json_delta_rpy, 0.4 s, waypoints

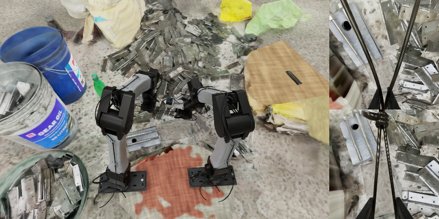R 319 -69 172, 8 53 -85, 98 -18 -1, 33. L 341 71 190, -2 1 -100, 98 -21 -3, 12. Camera -119 21 959, 51 -3 -86, -6 -100 0

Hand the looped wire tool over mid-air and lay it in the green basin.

{"right": {"position": {"x": 0.8, "y": 0.0, "z": 1.2}, "rotation": {"roll": 0.0, "pitch": -0.1, "yaw": -0.1}, "grip": 0.66}, "left": {"position": {"x": 2.8, "y": -0.4, "z": -0.9}, "rotation": {"roll": -0.4, "pitch": -0.6, "yaw": 0.1}, "grip": 0.00}}
